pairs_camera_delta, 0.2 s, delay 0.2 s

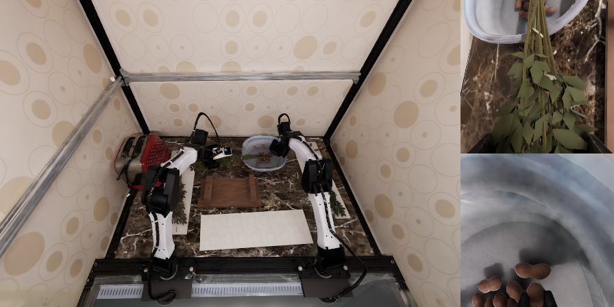R 256 -4 1117, -18 29 94, 84 54 -1, 12. L -53 27 982, 55 18 82, 10 95 -28, 74. Camera 896, 0 -64 -77

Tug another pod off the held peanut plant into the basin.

R: position x=+0 y=-4 z=-9 rotation rx=+0.5 ry=-0.9 rz=-1.9 grip=-2 | L: grip=-37
